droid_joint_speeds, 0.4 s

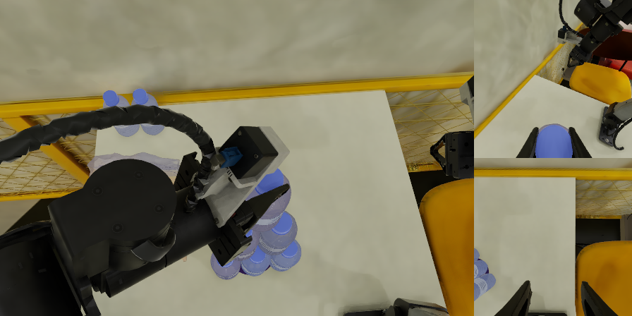R joints -13 77 97 -84 -6 -11, 273 -353 307, 46 0 -89, 0 -100 0, 51. L joints -60 81 108 -49 1 1, 191 -32 462, 45 -82 -37, -88 -48 -1, 30. Camera 68 14 821, 39 -3 -92, -7 -100 0

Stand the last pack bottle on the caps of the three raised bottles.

[0.00, 0.00, 0.00, 0.00, 0.00, 0.00, 0.44, 0.00, 0.00, -0.02, 0.00, -0.01, -0.01, 0.25]
